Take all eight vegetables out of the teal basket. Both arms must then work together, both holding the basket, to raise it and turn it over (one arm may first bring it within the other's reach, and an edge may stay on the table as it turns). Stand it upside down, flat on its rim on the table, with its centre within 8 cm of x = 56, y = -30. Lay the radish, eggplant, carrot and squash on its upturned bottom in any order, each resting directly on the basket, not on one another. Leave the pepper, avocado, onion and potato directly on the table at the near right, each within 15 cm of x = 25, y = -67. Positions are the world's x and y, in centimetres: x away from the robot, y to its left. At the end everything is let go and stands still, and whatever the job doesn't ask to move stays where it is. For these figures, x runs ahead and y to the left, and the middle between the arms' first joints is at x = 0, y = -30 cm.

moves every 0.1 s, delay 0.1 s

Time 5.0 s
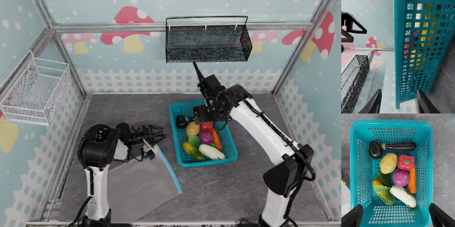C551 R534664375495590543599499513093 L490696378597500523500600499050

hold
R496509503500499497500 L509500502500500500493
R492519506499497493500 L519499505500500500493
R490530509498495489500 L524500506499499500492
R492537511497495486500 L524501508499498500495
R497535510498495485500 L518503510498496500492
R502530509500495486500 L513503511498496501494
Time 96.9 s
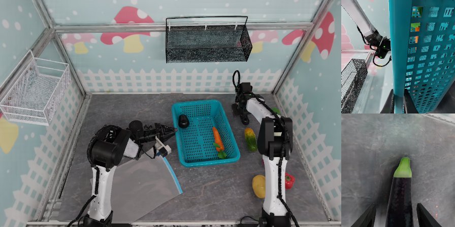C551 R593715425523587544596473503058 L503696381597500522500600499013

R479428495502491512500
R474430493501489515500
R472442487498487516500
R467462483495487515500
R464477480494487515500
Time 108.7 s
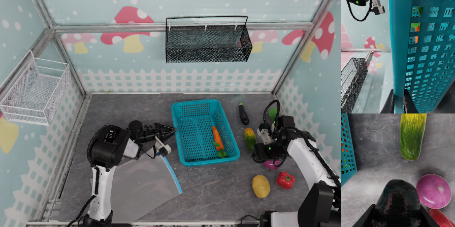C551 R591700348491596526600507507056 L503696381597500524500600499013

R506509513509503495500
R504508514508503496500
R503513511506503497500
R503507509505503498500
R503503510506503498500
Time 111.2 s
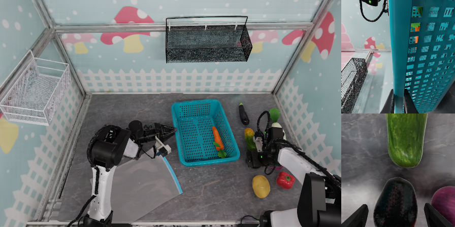C551 R592713351499595532600500503080 L503696381597500524500600499013

hold
R500481500
R500462501501499500500
R499442502502496501500
R498433500502494501500
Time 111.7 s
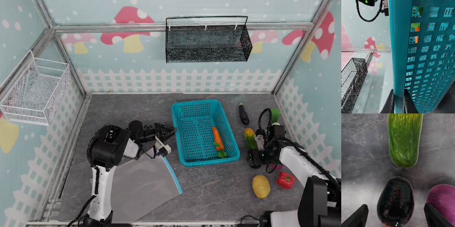C551 R592703353500593536600499503080 L503696381597500523500600499013

R487446498499491501500
R477462497497490502500
R467482500496490502495
R460493505496491502495
R459500511497493502490
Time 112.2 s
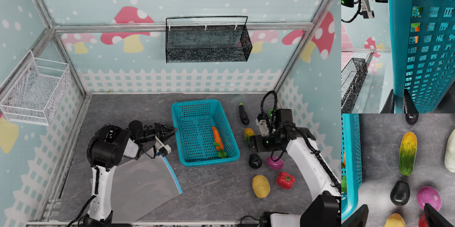C551 R584686356495592540599499514077 L503696381597500523500600499013

R462502516498496501493
R465502519500498500491
R465500522502498500494
R465498525499501496492
R465497527496504492494
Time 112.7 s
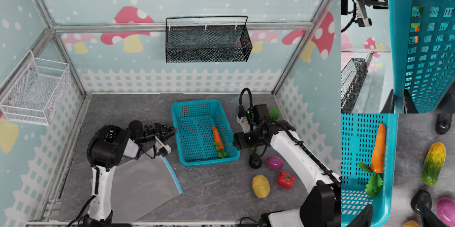C551 R568687361492593537598500522064 L503696381597500523500600499013

R466498526493507488492
R470502520489509486494
R486505508490508488500
R490506504490508488494
R492506500489507488495
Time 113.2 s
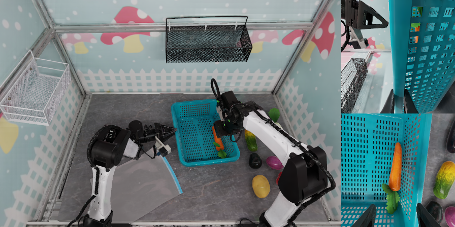C551 R553686371503595530598491519056 L503696381597500523500600499013

R488504505490507488500
R491506501491504490500
R496507496491504490495
R499505496492504491495
R497504499493503491495
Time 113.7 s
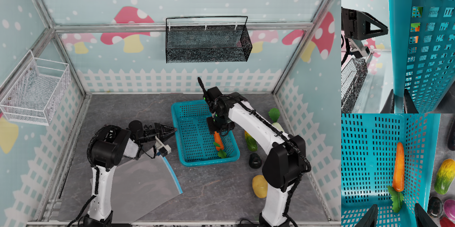C551 R548685375512596524598484515050 L503696381597500523500600499013

R496506498493503492500
R498507497492502492500
R499507497493502492500
R498506497493502492500
R498506496493502492500
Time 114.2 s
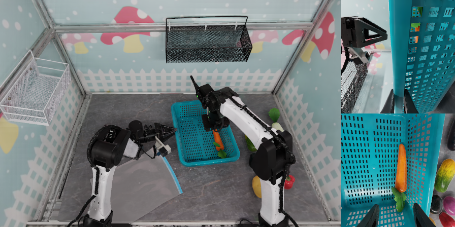C551 R544685377516597520597481513049 L503696381597500523500600499013

R501506495494501493500
R504507494495501494500
R506507493495500494500
R506507494496500495500
R505507495496500495500
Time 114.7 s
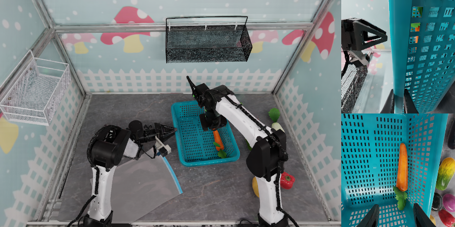C551 R543685377519597518597479512049 L503696381597500523500600499013

R505506496496500495500
R504506496497500496500
R502505498498500497500
R501501499
hold
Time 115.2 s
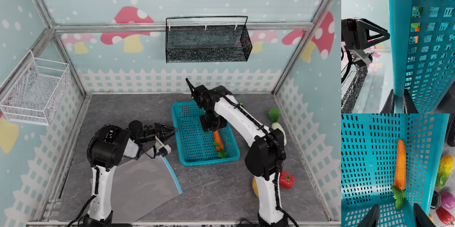C551 R544687376522596515596476513049 L503696381597500523500600499013

hold
hold
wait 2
R495502510506501497500
R491505519512502493500
R491512526514502491495
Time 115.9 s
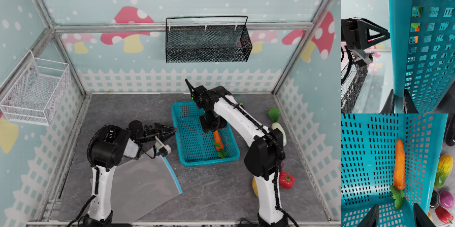C551 R544688377526595517595472512049 L503696381597500523500600499013

R493518529515502490495
R504525524508502492500
R513532517502502493500
R519538510497502494500
R521540507494501495500
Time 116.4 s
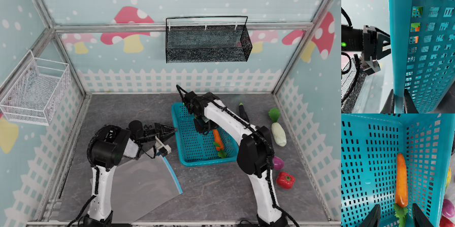C551 R543698383536591523592462509045 L503696381597500523500600499013

R517529506496500496500
R514525505498499498500
R511522503
R511522503
R509514505
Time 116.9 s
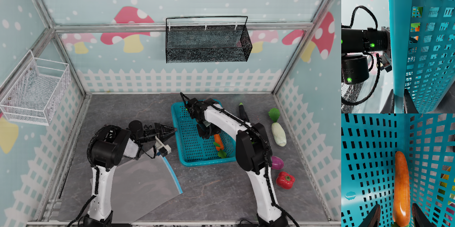C551 R548710383539590517591459510045 L503696381597500523500600499013

R508510506
R507509505
R508509503
R508507503
R507505503
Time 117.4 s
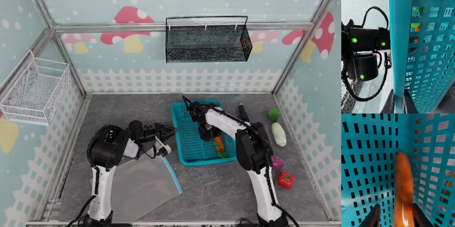C551 R550714384539590518590459510045 L503696381597500523500600499013

R506506503
R505507503
R504507502
R503506501500499502495
R501503501500499502495
